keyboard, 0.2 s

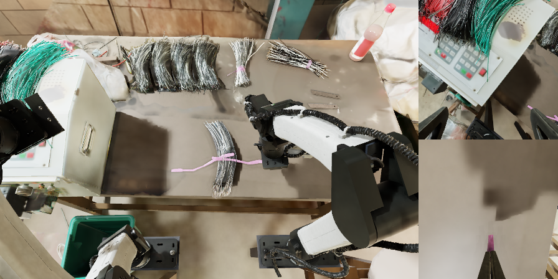R 195 669 249, 27 96 -3, 0 -3 -100, 2. L -322 365 184, -32 83 45, 80 -1 60, 94. Camera 715, 0 90 43, 100 0 0

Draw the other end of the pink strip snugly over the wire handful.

R> d12 f14 w1 e3 j6 x2
